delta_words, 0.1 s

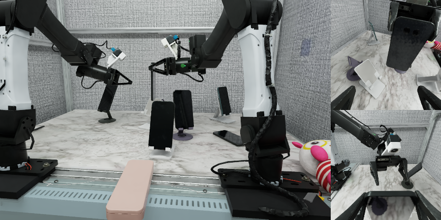R -45 13 811, -99 8 11, 11 -1 99, 73. L -147 71 837, 95 31 11, 15 -9 -98, 98. Camera 276, 0 22 98, 100 0 0

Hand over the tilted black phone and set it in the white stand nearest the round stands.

R right 1 down 1 near 9 tipnear 1 close 10 L right 23 up 16 near 17 tipaway 4 cw 9 tipright 5 open 1
